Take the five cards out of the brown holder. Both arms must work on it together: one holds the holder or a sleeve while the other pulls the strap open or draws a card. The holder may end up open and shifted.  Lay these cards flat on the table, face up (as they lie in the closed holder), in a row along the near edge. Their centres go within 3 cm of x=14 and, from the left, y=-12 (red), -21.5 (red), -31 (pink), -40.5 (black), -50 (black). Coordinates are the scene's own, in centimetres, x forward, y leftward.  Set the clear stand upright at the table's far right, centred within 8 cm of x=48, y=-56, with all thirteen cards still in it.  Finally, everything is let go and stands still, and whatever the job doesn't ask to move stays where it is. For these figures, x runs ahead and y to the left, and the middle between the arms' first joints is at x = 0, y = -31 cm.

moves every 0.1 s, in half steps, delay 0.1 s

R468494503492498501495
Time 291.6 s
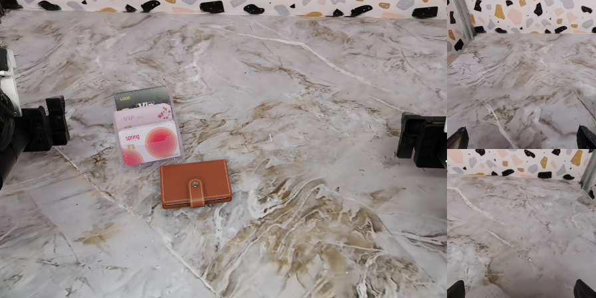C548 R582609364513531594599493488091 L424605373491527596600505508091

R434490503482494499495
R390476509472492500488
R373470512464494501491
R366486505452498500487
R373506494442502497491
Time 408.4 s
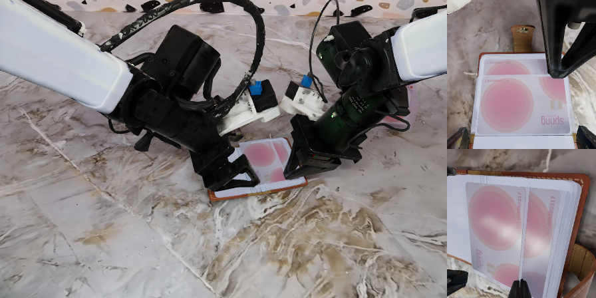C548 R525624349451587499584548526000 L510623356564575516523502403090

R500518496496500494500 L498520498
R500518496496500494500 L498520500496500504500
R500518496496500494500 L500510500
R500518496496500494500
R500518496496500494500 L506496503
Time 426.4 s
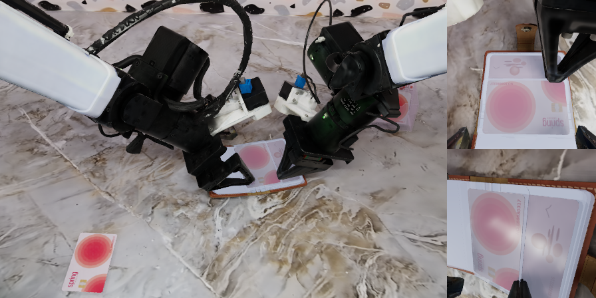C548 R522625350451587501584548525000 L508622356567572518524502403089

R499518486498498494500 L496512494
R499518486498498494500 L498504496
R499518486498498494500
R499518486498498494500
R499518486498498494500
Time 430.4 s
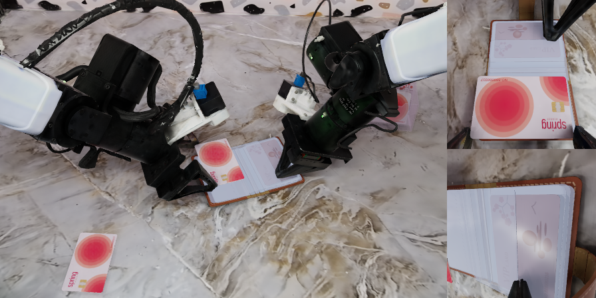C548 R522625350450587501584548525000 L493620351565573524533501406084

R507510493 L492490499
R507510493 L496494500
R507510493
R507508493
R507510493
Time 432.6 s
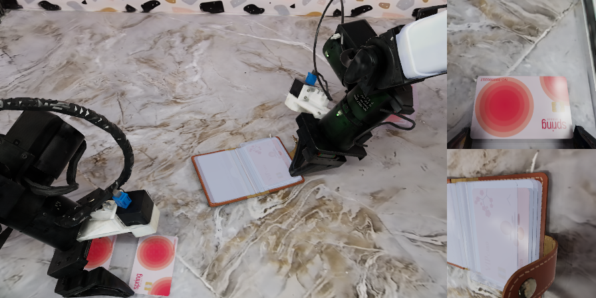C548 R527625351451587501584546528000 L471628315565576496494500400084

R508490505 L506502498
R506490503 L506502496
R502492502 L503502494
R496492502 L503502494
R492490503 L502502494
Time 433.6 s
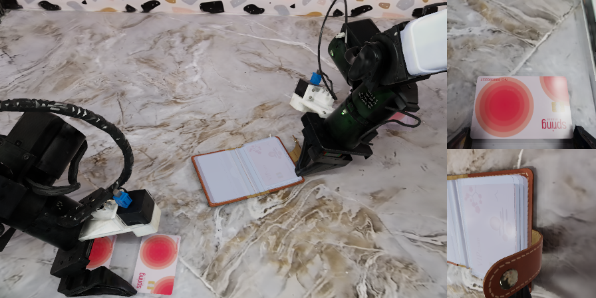C548 R529625351453588500585545527000 L472628316566575496493500400084

R492492503
R492492503
R494492504
R496494504
R498494504
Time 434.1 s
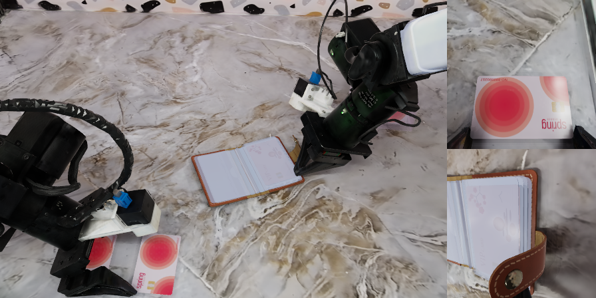C548 R529624351452588500584546527000 L472628316566575496493500400084

R498496504
R500500502 L500500500500500500514
R500502500500502500500 L500500500500500500505
R502506498
R504510496496502498500
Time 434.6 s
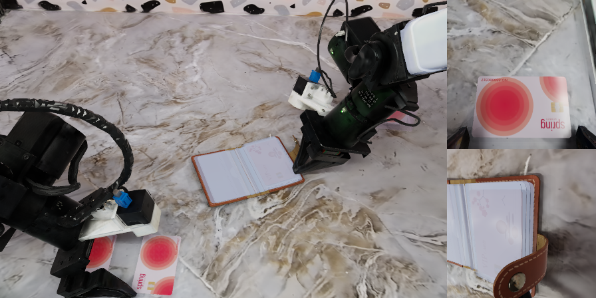C548 R529624352451587501584547528000 L472628316566575496493500400089

R505516494494502497500
R505522490492502497500
R505520490492502497500
R505520492492502497500
R505520490492502497500
R503520490492502497500
R503520490492502497500
R505520492492502497500
R505518492494502497500
R505516492494502497500
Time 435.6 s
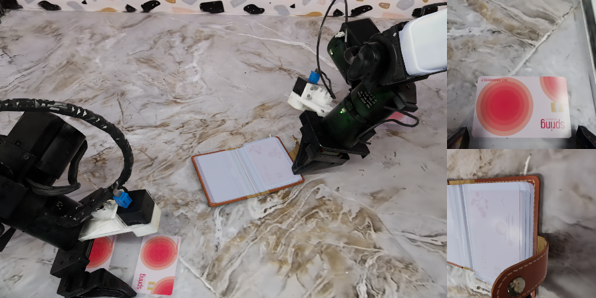C548 R528625352451587500584547527000 L472628316566575496493500400089

R507516493496500496500
R507514493496500494500
R507514493496500494500
R507514493498500494500
R510514495498502494500
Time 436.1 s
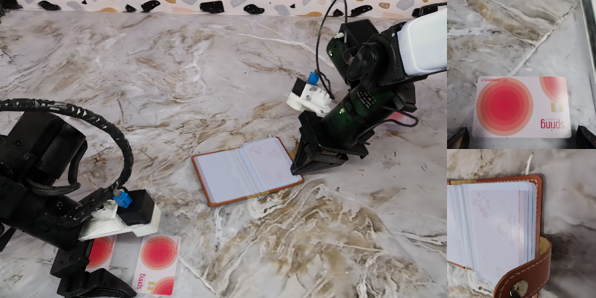C548 R528625352450587499583548526000 L472628316566575496493500400089

R510514495498502494500
R510514495498500494500
R509514493498500494500
R510514495498500494500
R506490498506500498500
R502466500514500499500
R502468500512500499500
R502470502512500499500
R498472504510498501500
R498472502510498501500
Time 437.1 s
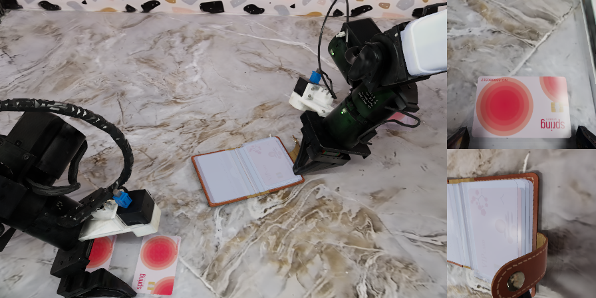C548 R529624351451587501584547527000 L472628316566575496493500400089

R492478501506500502500
R488484499502500500500
R490486499
R494486500
R500488506
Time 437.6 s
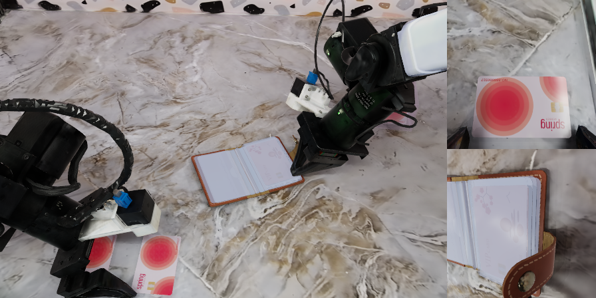C548 R528624351452588500585546527000 L472628316566575496493500400089

R505490508
R507494509
R509496509
R507496507
R507496507
R504496506
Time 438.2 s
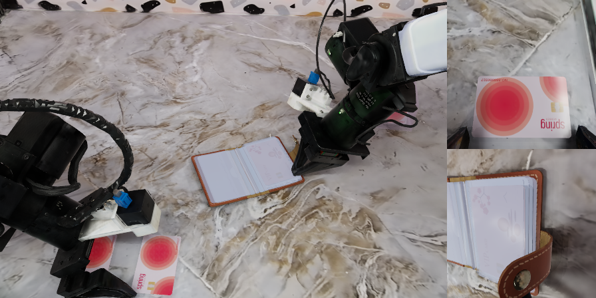C548 R528624351452588501585546526000 L472628316566575496493500400089

R502496506
R502496506
R502496506
R502496506
R500496504
R500496504
R498496502
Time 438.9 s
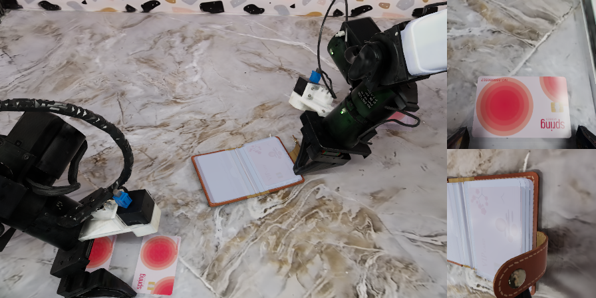C548 R529624351452588501585546527000 L472628316566575496493500400089

R498496502
R498496502
R498496502
R498496502
R498496502
R498496502
R498496502
R500498502
R502500502
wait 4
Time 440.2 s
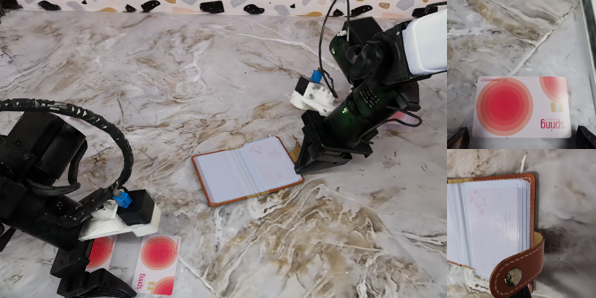C548 R529624352452588502585546527000 L472628316566575496493500400089

hold
hold
R498500498
R496500498
R496500498
R496500498
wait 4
R500504498496500500500
R502510498
R502516498494502498500
R502522498492500497500
R500520498492500497500
R502514498494502498500
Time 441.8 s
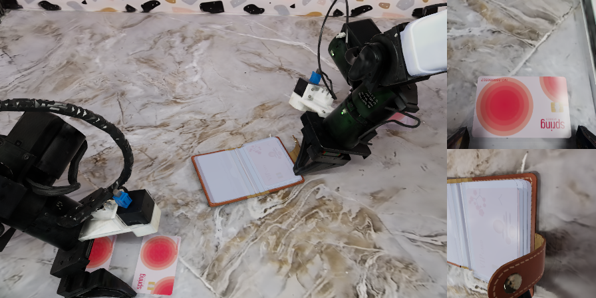C548 R529625352451587501584547527000 L472628316566575496493500400089

R504514496496502496500
R504514496
R504514496
R506514496496502496500
R506514496
R504512496
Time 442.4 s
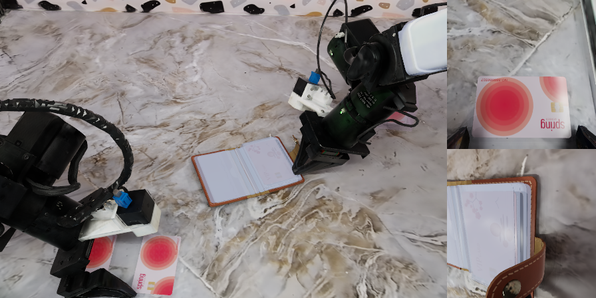C548 R528625352451587500584547526000 L472628316566575496493500400089

R504512496
R506510496
R506510498
R506510496
R506510496
R506510496
R506510496
R506510496
R506510496
R506510496
R502512494496498496500 L502476502
R499514492496498496500 L504452504
R497516488496496496500 L526428526504490498500
R495518488496494494500 L546412546505482494500
R483518483498490494500 L574422572505468490500
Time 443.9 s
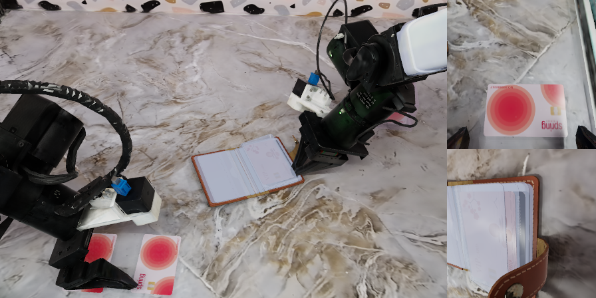C548 R528625352450587499583549526000 L474621317568574497494502400089

R472518478497486492500 L592434595507454487500
R464518477499484492500 L603450612509446485500
R462518475499482492500 L607454626514442481500
R478518482499488492500 L588456617518446480500
R493518487497494492500 L571452603520454480500
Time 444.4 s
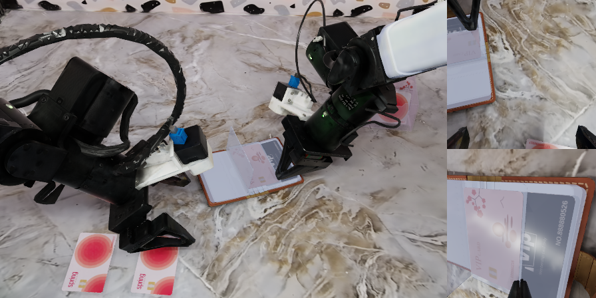C548 R522625350450587496581548532000 L490616329569572510514501401089

R495518486498494494500 L541454585521464482500
R495518486498494494500 L522458572517472485500
R495518486498494494500 L515462557515482489500
R495518486498494494500 L514464543513488491500
R495518486498494494500 L513466539513490491500
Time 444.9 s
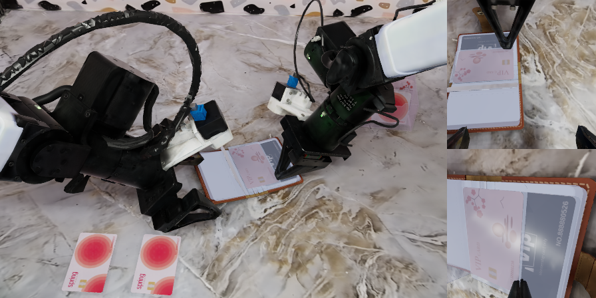C548 R521625350450587496581548532000 L495614337569569522528503404089

R495518486498494494500 L511466537513490491500
R495518486498494494500 L511466537513490491500
R495518486498494494500 L511468535513490493500
R495518486498494494500 L511470531511492493500
R495518486498494494500 L508478521508496495500
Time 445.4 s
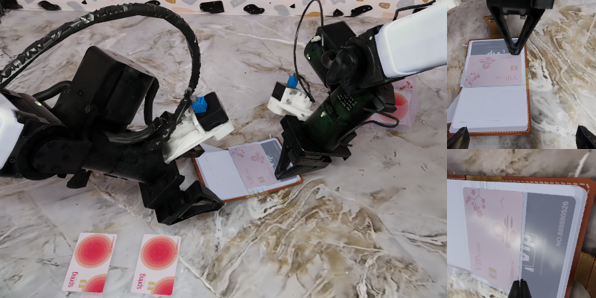C548 R521625350450587496581548532000 L496612340570567526531505405089

R495518486498494494500 L503488510504498498500
R495518486498494494500
R495518486498494494500
R495518486498494494500
R495518486498494494500
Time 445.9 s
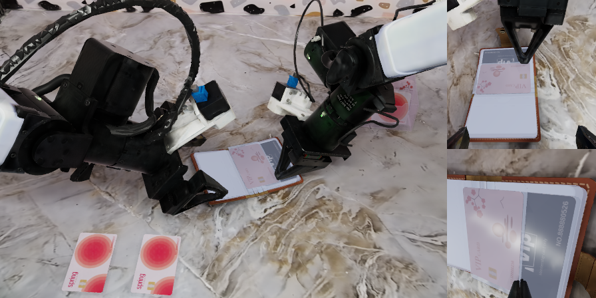C548 R521625350450587496581548532000 L497610342570565529532508406089

R495518486498494494500
R495518486498494494500
R495518486498494494500 L516522521496500504500
R495518486498494494500 L532542544491498509500
R495518486498494494500 L543558561487498511500
R495518486498494494500 L541560563487496511500
R495518486498494494500 L534552547491498509500
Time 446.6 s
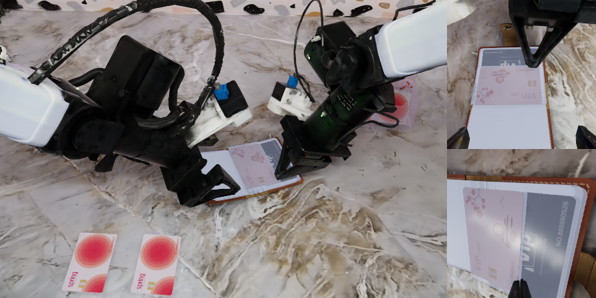C548 R521625350450587496581548532000 L502617349566570526533504406089

R495518486498494494500 L529548530491500507500
R495518486498494494500 L515534513495500506500
R495518486498494494500 L506522502
R495518486498494494500 L502510496
R495518486498494494500 L500508496
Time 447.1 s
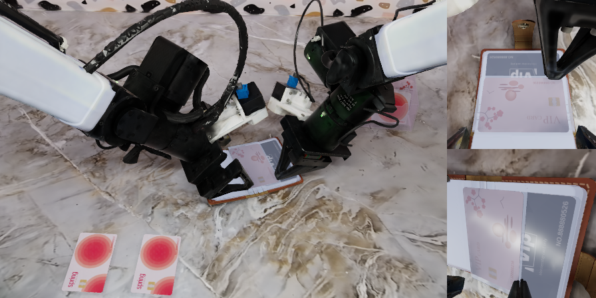C548 R521625350450587496581548532000 L506623354564573524534502406089

R495518486498494494500 L500508498
R495518486498494494500 L500508498
R495518486498494494500 L500508498
R495518486498494494500 L498508498
R495518486498494494500 L498508498
R495518486498494494500 L500506498
R495518486498494494500 L500504498
R495518486498494494500
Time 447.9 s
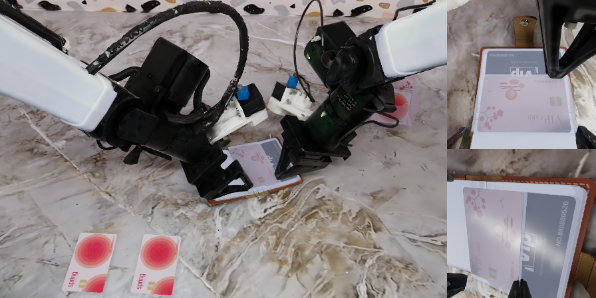C548 R521625350450587496581548532000 L506624354563574524534502406089

R495518486498494494500
R495518486498494494500
R495518486498494494500 L500506498498500500500
R495518486498494494500 L500512498496500502500
R495518486498494494500 L500518498
R495518486498494494500 L502518500496502502500
R495518486498494494500 L502512500
R495518486498494494500 L502506500
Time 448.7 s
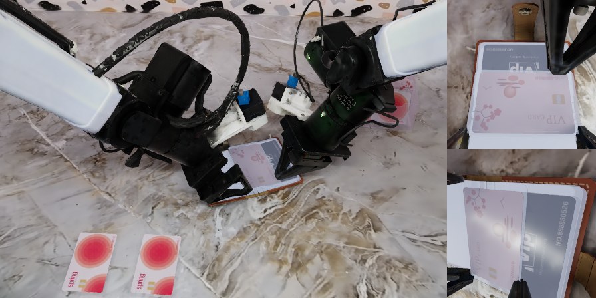C548 R522625350450587496581548532000 L506626354562575523534500406089

R495518486498494494500 L504504498
R495518486498494494500 L508502499
R495518486498494494500 L508502499
R495518486498494494500 L506502498
R495518486498494494500 L502500498500502500490
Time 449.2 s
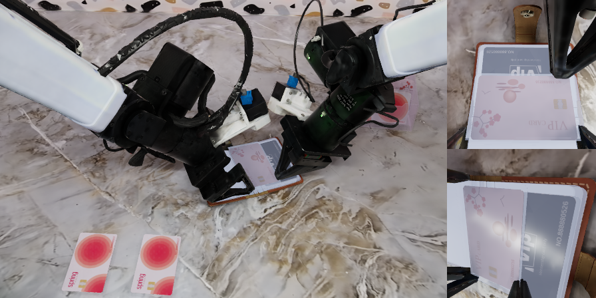C548 R521625350450587496581548532000 L507627355562575523534500406089

R495518486498494494500 L502500496498502500490
R495518486498494494500 L500500498500502500494
R495518486498494494500 L500500498500502500495
R495518486498494494500 L500500500500500500495
R495518486498494494500 L500500500500500500495
R497516488498496494500 L500494500500500498505
R499514492500496494500 L500488498502500498500
R504512496500498494500 L488486495
R506510500 L475484490502498498500
R504510500 L463482485502496498500
R504510500 L452482480502494498500
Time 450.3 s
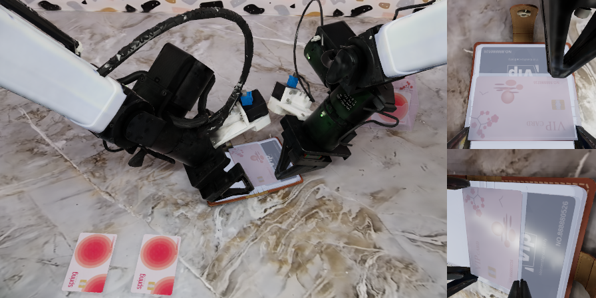C548 R521625350450587496581548532000 L506627354562575522534500406084

R506512498 L440476479502492498500
R508512497502500494500 L428474478504488496500
R510512495501500492500 L428462478505488494500
R510512495499500492500 L436452481511490491500
R510512495499500492500 L465458491511494491500
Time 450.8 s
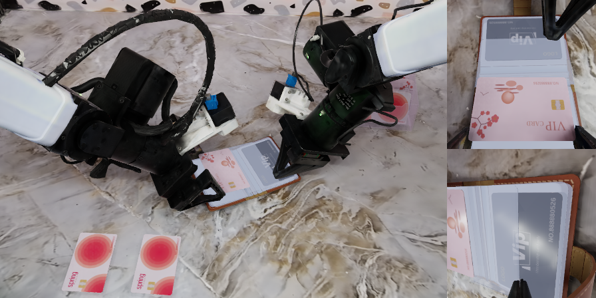C548 R521625350450586496581549532000 L494623350561574527539501408084

R510512495500500494500 L479478492506496496500
R508510495 L487500493
R508510495 L487506491
R508510495 L487506491
R508510495 L487506491
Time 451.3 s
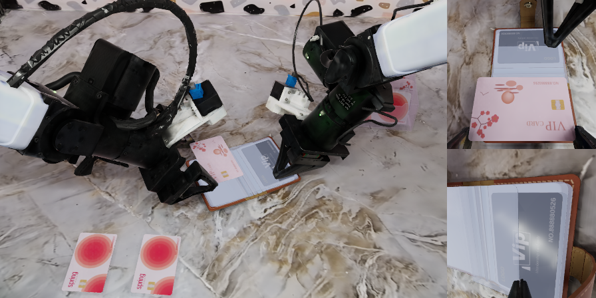C548 R521625350450586496581549533000 L492618350563571531541503409084

R508510495 L490502495
R508510495 L494496500
R508510495 L498496502
R508510495
R508510495
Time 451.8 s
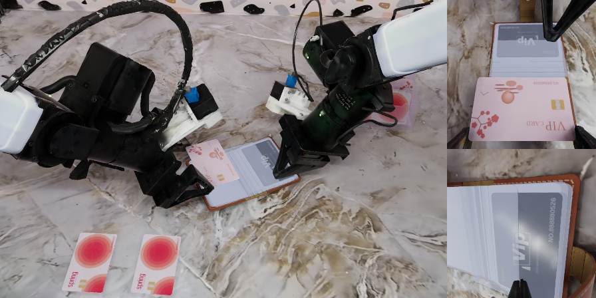C548 R521625350450586496581549533000 L491619349563572531541503409084

R508510495
R508510495
R508510495
R506490498506498498500 L504492472
R504468502512498499500 L509486443
R523474508508498499500 L515488411498522500500
R541480515502500498500 L519496394496542504500
R533480511 L516514376493558509500
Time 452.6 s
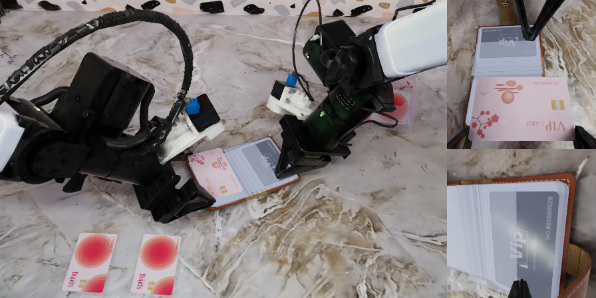C548 R522625350451587497582547534000 L492616340565570529537504407084

R525480510 L514524354489572513500
R511482507 L513528364489570511500
R509486507 L507528389491560509500
R513488509 L502544424493540507500
R515490511 L500558446494526504500
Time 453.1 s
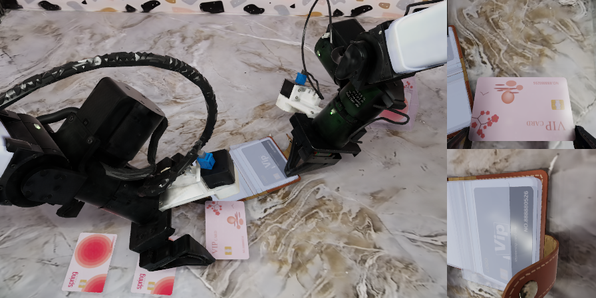C548 R526625351452588497582546534000 L496618320568573504503503400084

R513490509 L499560464494516504500
R511490509 L504548480498512500500
R509490507 L513520491500510494500
R509490509 L513506493502508494500
R509490509 L511500491500508496500
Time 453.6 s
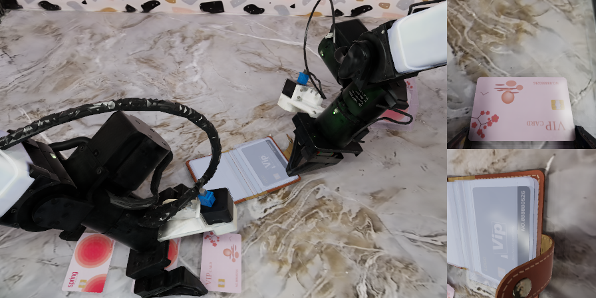C548 R526625351451587497581547534000 L494627316565576499498501400084

R509490509 L507502489498508498500
R507490507 L505504488498508498500
R502490504 L505504488498508498500
R498492502 L505504488498508500500
R492490503 L501506490498506500500
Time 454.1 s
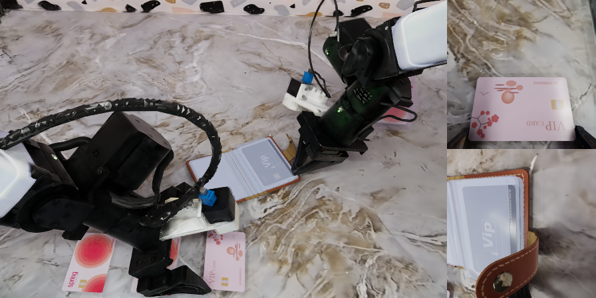C548 R528625352453588497583545533000 L495627316567575498496501400084

R490488503502498506500 L502504494
R490488503
R490488505
R490488503
R490490503
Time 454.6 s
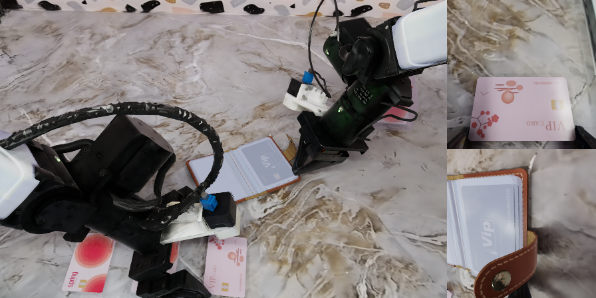C548 R528625352453588497583545534000 L496628314566575496494500400084

R492492501
R492492501
R494492500
R496494502
R498494502
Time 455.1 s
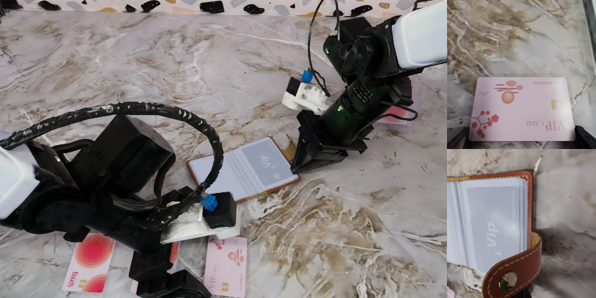C548 R528625352452587496582547534000 L496628314567575496494501400084

R498496502
R500500502 L498500500500500500514
R502502502500500498500
R504506502
R504510500
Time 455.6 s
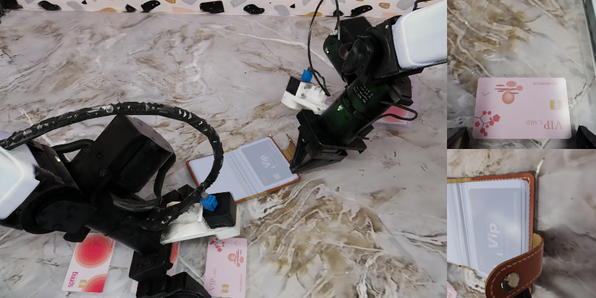C548 R528625352451587497581547534000 L496628314567575496494501400090

R506516498496502496500
R506522496494502497500
R506520496494502497500
R506520496494502497500
R506520496494502497500
R506520496494502497500
R506520496494502497500
R506518498
R506516498
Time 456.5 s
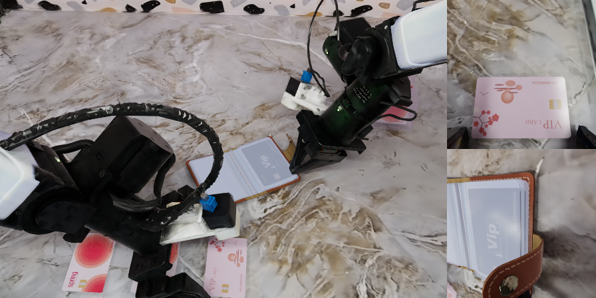C548 R527625352451587496581548533000 L496628314566575496493501400090

R506516498
R506514498
R506514498
R506514498
R506514498
R506514498
R506514498
R508514497
R506514498
R504490500506500498500
R502466500514500499500
R502466500514500499500
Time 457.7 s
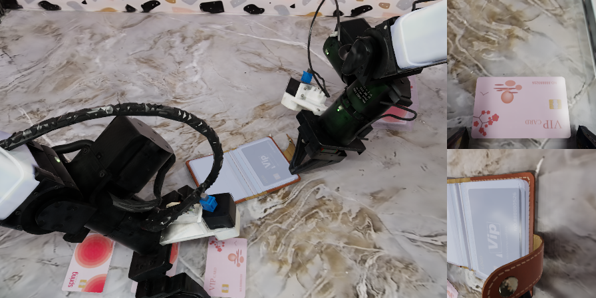C548 R527625352450587495581548533000 L496628314566575496493500400090

R502470500512500499500
R502478500508500499500
R504484498
R498492496502500498500
R490498495498500496500
R492498495
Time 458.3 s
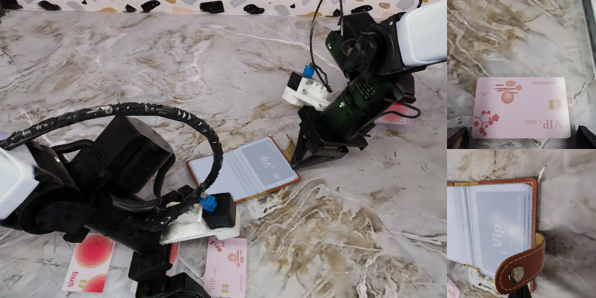C548 R527623353450587498581547534000 L496628314567575496493501400090

R494498497
R500500502
R506502503
R508504505
R510506505
R508504505
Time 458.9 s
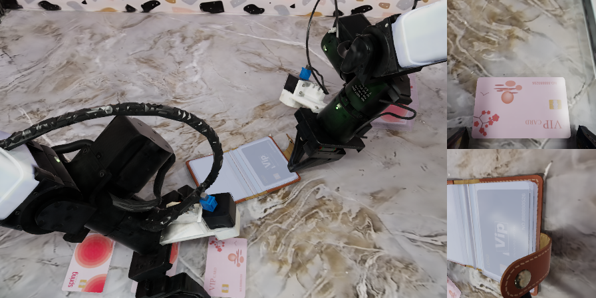C548 R527624352451587497581547534000 L496628314567575496493501400090

R506502505
R504500504
R504500504
R504500504
R504500504
R504500504
R502498504
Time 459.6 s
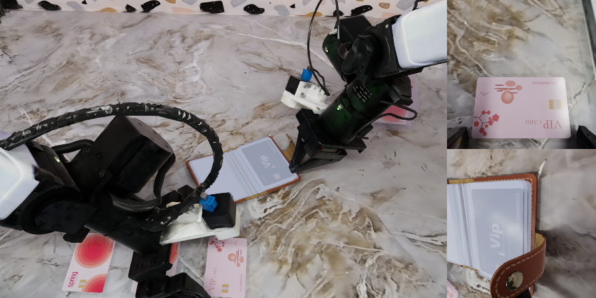C548 R527624352451587497582547534000 L496628314567575496493501400090

hold
hold
hold
hold
hold
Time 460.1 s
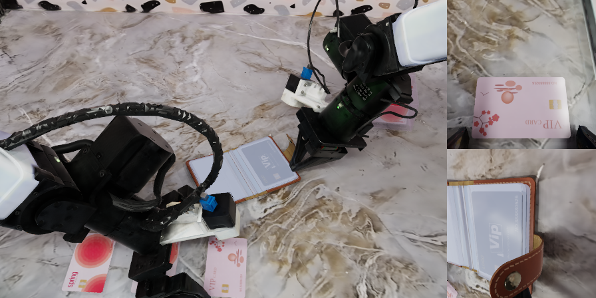C548 R528624353451587497582546534000 L496628314567575496493501400090

hold
hold
hold
R502500502
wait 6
R500504500
R500506500
R500510500498500500500
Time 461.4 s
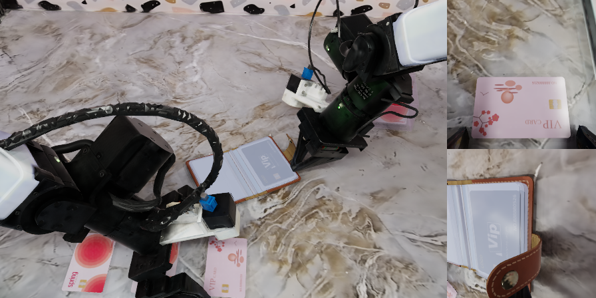C548 R528624353452587497582546534000 L496628314566575496493501400090

R500510500
R500514500496502500500
R498514500
R498514500
R498512498
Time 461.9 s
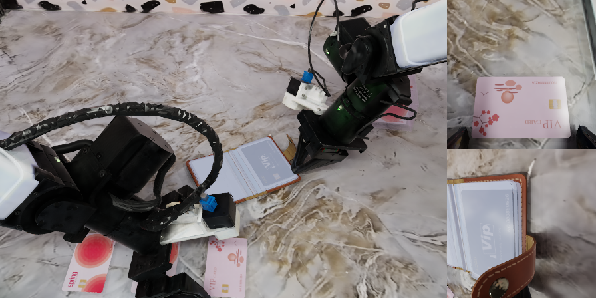C548 R528626353452588496582547533000 L496628314566575496493501400090

R498510498
R498510498
R498510498
R498510498
R498510498
R498510496
R498508496
R500508498
R500508496
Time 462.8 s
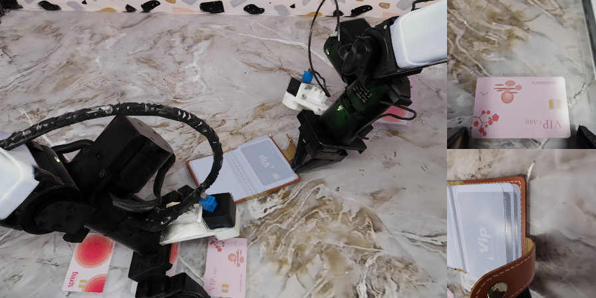C548 R528626353451587496582547533000 L496628314566575496493501400090

R502508496
R502506496
R502506496
R502506496
R504506496
R502506496
R502506496
R502486498504500500500
R502466500510500501500
R502466500510500501500
R502468500508500501500
R500470502508500501500
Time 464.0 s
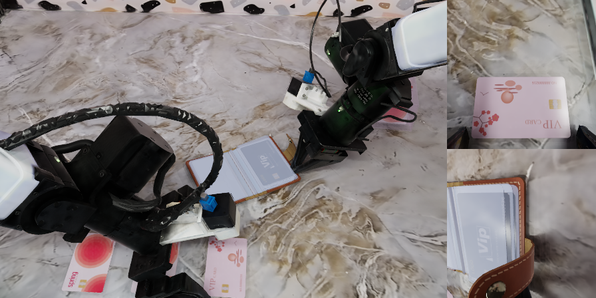C548 R528626353451587497582547533000 L496628314566575496493501400090

R500470502506500502500
R490472495504498500500
R481474488502498500500
R481476488
R487478491
R500482498
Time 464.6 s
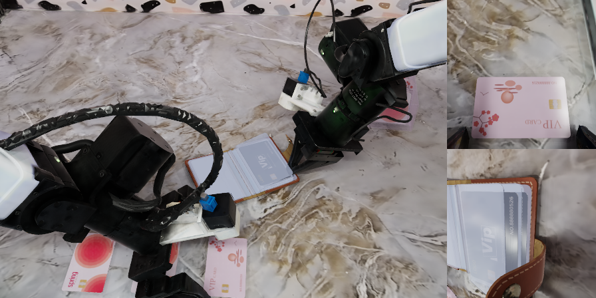C548 R526625352452587497582547534000 L496628314566575496493501400090

R506484502
R508488501
R508490501
R508490501
R506490502
